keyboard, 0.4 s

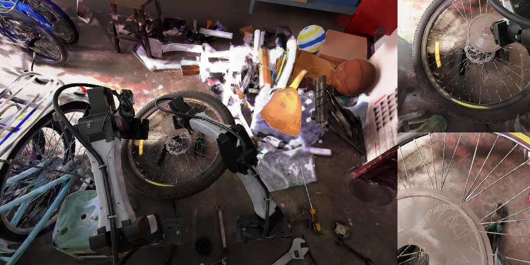R -89 840 610, -16 80 58, 96 -1 28, 52. L -227 580 394, 5 82 57, 100 0 -9, 89. Camera 1089, -1 84 54, 100 1 0

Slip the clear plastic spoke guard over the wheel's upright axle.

R> a9 f21 w5 x5
